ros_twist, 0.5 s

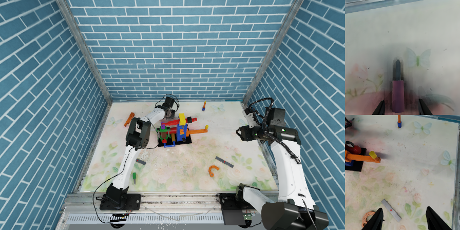R 274 -321 256, 60 15 -78, 23 -97 -1, 54. L 579 65 28, 58 -10 -81, -16 -99 0, 40. Camera -123 35 861, 64 0 -77, 0 -100 -1

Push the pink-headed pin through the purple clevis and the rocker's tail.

right_twist: {linear: {x: 0.000, y: 0.000, z: 0.001}, angular: {x: 0.00, y: 0.00, z: 0.00}}
right_gripper: {position: 0.054}
left_twist: {linear: {x: 0.012, y: -0.001, z: -0.018}, angular: {x: 0.00, y: 0.00, z: 0.00}}
left_gripper: {position: 0.040}
